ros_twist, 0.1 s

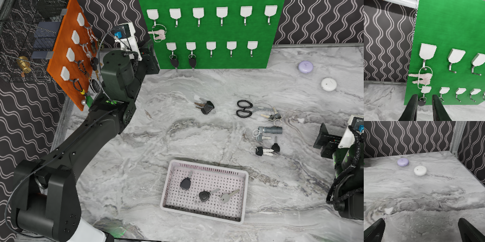R 364 -343 88, 93 -16 -33, -18 -98 -4, 90. L 524 197 285, 98 -15 -16, -11 -97 23, 18. Camera -3 -1 868, 44 13 -89, 7 -99 -11

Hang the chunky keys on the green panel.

right_twist: {linear: {x: 0.000, y: 0.000, z: 0.000}, angular: {x: 0.00, y: 0.00, z: 0.00}}
right_gripper: {position: 0.090}
left_twist: {linear: {x: -0.018, y: -0.084, z: -0.072}, angular: {x: 0.78, y: 0.40, z: -0.64}}
left_gripper: {position: 0.018}
